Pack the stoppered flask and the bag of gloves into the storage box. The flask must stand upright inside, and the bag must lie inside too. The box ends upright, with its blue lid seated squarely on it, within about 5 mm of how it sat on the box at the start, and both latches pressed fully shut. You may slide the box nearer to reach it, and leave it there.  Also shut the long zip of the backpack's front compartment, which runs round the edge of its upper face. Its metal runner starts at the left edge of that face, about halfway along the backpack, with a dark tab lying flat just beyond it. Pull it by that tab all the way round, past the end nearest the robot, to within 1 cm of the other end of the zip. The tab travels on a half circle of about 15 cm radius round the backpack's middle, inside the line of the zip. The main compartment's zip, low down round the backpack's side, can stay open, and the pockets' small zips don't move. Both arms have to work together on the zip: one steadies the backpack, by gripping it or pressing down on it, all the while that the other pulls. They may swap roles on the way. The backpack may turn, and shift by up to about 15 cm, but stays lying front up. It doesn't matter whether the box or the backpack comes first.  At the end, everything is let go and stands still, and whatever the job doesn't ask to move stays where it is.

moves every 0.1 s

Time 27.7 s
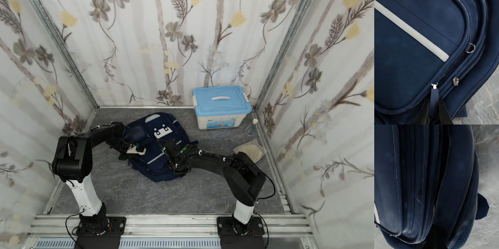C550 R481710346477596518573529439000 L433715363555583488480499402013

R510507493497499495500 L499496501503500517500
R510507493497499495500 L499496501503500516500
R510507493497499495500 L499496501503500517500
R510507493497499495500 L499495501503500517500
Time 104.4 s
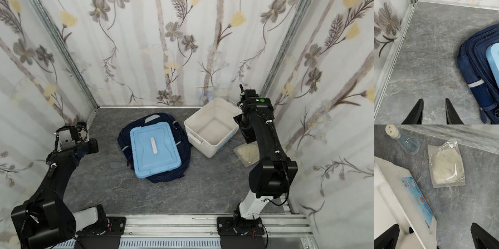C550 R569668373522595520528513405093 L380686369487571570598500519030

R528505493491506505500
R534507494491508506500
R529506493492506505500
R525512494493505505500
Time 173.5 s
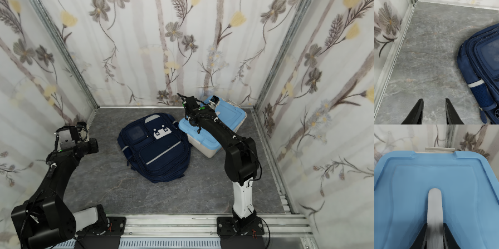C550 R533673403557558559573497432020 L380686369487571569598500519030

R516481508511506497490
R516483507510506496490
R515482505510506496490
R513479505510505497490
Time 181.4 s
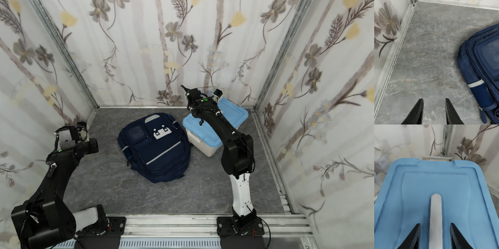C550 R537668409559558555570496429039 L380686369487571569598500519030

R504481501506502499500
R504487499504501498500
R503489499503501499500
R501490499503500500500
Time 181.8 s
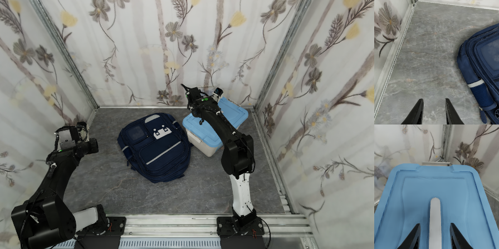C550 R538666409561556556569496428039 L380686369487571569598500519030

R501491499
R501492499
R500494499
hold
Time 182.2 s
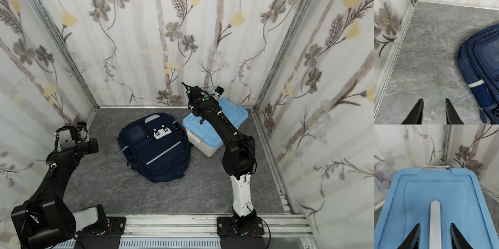C550 R538664409561555557569499428039 L380686369487571569598500519030

R500503500
R500505500
R500505500
R499505500
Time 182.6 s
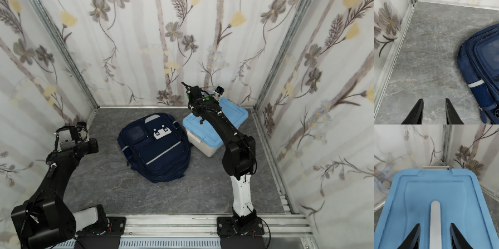C550 R538663409561555558569499428039 L380686369487571569598500519030

R499504500
R499503500
R500503500
R500503500
R500503500
R499503500
R497503497499496499500
R494503494498492497500
R491500490497486496507
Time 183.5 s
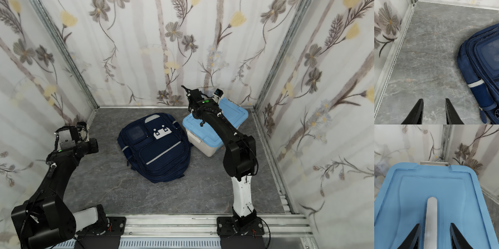C550 R539667408561555556571494429039 L380686369487571569598500519030

R486492490499481497507
R481488489500477497508
R477488490500474497505
R475491492500473496507
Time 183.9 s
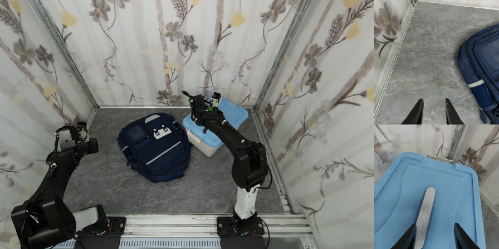C550 R537667401552555565583485446050 L380686369487571569598500519030

R474493494499472496505
R474494494499472496507
R473493494499471496505
R474493493498471496507
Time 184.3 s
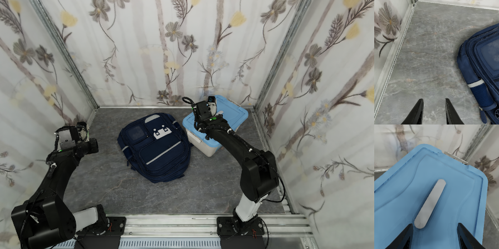C550 R533668397541556573591477466058 L380686369487571569598500519030

R473492492498471496500
R473493491498471496506
R472494490498470495500
R472495489498470495507
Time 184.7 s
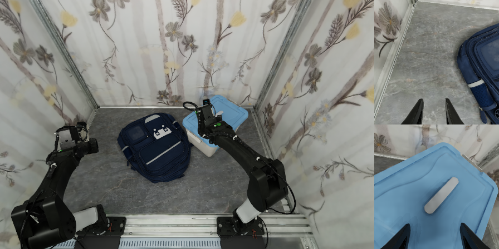C550 R529669392523558578595469495066 L380686369487571569598500519030

R472495489498470495505
R472495488498470496507
R472495487497470496505
R473496486497470496507
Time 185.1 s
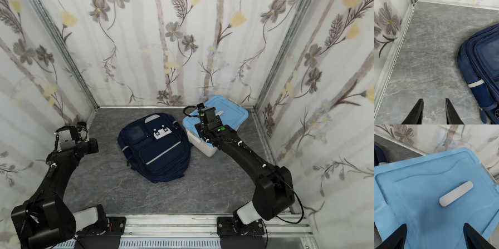C550 R524669388507561579591463521075 L380686369487571569598500519030

R474497485497470496505
R476499484496472495507
R478500485496474496505
R481500487497478497500
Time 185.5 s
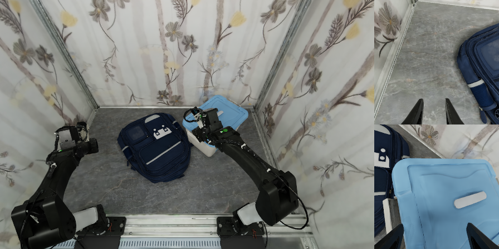C550 R519669383491564576580459544082 L380686369487571569598500519030

R485499490498484499500
R487498491498486500505
R488498491498487500505
R488498491498487500500
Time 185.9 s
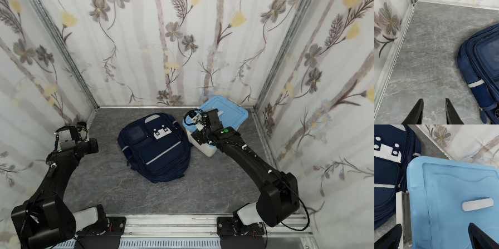C550 R516670381485567573573458554086 L380686369487571569598500519030

R488497491498487500500
R488496491499487500500
R490495493499490501500
R492493496500493502500
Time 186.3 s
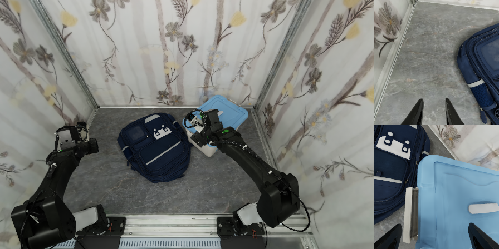C550 R515671379481569570567457561086 L380686369487571569598500519030

R493493498501495503500
R494492499501497503500
R494492499501497504500
R494492499501497504500
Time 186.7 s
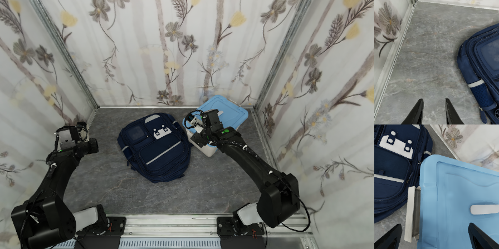C550 R515671378480570569566457562086 L380686369487571569598500519030

R495492500501498503500
R496493501501499503500
R498494502
R498495502
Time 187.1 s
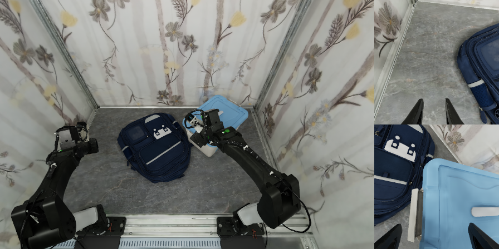C550 R513670378476569569565459564086 L380686369487571569598500519030

R499496502
R500498501
hold
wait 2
R499515502
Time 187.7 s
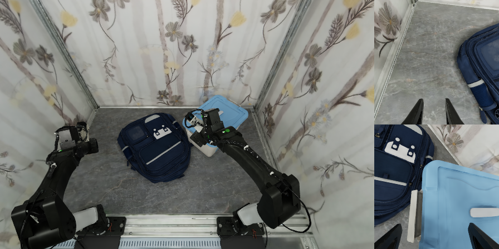C550 R513669378476568569565459563086 L380686369487571569598500519030

R498530503
R497541503
R498543502
R497536504
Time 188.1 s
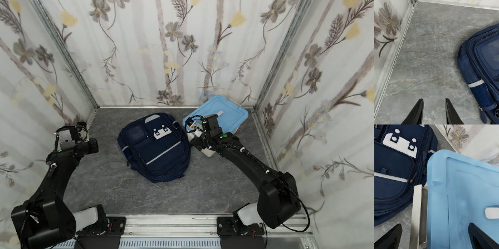C550 R513679378476569569565459564086 L380686369487571569598500519030

R497525504
R498518503
R498513503500501499495
R499513502499501499495
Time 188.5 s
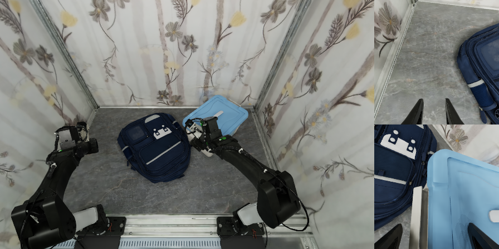C550 R513680379475566571566458562085 L380686369487571569598500519030

R500515500498500499492
R501517499497500498492
R500515498497500498492
R500510499498500499492
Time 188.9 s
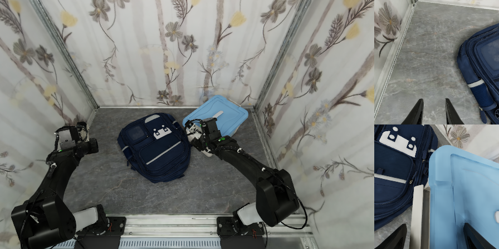C550 R513683379476567570566458563073 L380686369487571569598500519030

R501506499498501499492
R501506498498500499492
R501507497497500499492
R502507497497500498492
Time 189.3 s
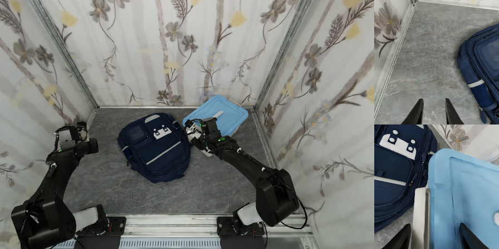C550 R512682380475566571566458562062 L380686369487571569598500519030

R502507496497500498492
R503508496497500498492
R503508496496500498492
R503509495496500498492
